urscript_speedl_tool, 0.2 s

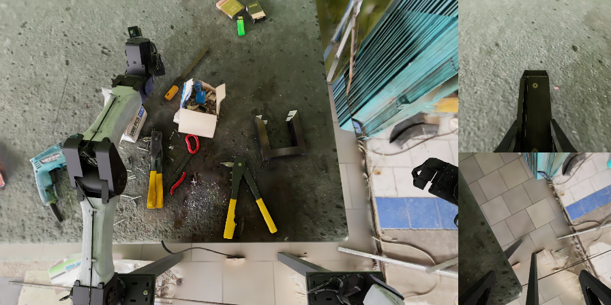R 460 542 100, 19 91 37, 89 0 -46, 92. L -270 705 545, -17 58 80, 98 -1 21, 33. Camera 751, 0 96 29, 100 0 0

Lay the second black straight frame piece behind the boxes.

speedl(in_tool([0.000, 0.000, 0.000, 0.00, 0.00, 0.00]), a=5) # right
rq_move(8) # right
speedl(in_tool([-0.045, -0.009, -0.003, 0.04, -0.12, 0.03]), a=5) # left
rq_move(255) # left
